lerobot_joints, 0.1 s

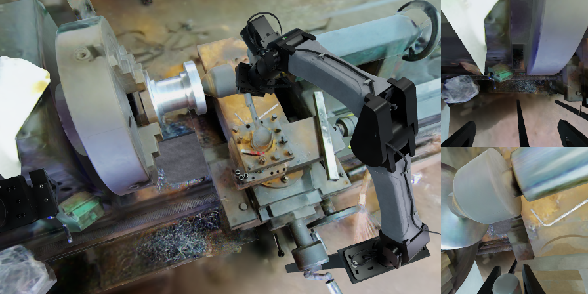R joints 18 134 120 -54 -7 39, 510 -116 209, 30 24 -92, -29 -90 -33, 25. L joints 13 77 99 -84 7 11, 276 358 437, 47 -1 -88, 2 -100 2, 92. Camera 67 93 893, 39 -12 -91, -30 -95 0
{"right_j1.pos": 18.4, "right_j2.pos": 133.6, "right_j3.pos": 119.9, "right_j4.pos": -54.1, "right_j5.pos": -7.4, "right_j6.pos": 39.1, "right_grip.pos": 27, "left_j1.pos": 13.5, "left_j2.pos": 76.7, "left_j3.pos": 99.0, "left_j4.pos": -84.0, "left_j5.pos": 7.3, "left_j6.pos": 10.6, "left_grip.pos": 100}

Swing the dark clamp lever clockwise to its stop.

{"right_j1.pos": 11.7, "right_j2.pos": 126.4, "right_j3.pos": 108.5, "right_j4.pos": -55.5, "right_j5.pos": -4.2, "right_j6.pos": 55.1, "right_grip.pos": 19, "left_j1.pos": 13.5, "left_j2.pos": 76.7, "left_j3.pos": 99.0, "left_j4.pos": -84.0, "left_j5.pos": 7.3, "left_j6.pos": 10.6, "left_grip.pos": 100}
